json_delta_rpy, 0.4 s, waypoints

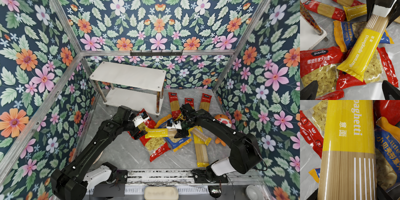R 238 -106 118, -4 48 -88, 100 -4 -7, 65. L 238 111 214, 33 -62 -71, -90 -44 -4, 95. Camera -108 60 897, 63 0 -78, 0 -100 -1

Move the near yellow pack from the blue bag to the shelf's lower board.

{"right": {"position": {"x": 23.8, "y": 80.7, "z": 35.6}, "rotation": {"roll": 8.6, "pitch": -3.6, "yaw": 20.9}, "grip": 0.26}, "left": {"position": {"x": -16.1, "y": -9.3, "z": 1.2}, "rotation": {"roll": 0.2, "pitch": 3.0, "yaw": -5.3}}}
